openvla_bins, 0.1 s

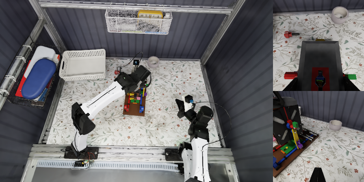R 240 59 865, -48 -63 62, 87 -41 25, 0. L -3 -73 883, 6 -25 97, 100 8 -4, 64. Camera 981, 2 -48 -88

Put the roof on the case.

128 128 128 128 128 128 0 128 129 128 130 129 128 63
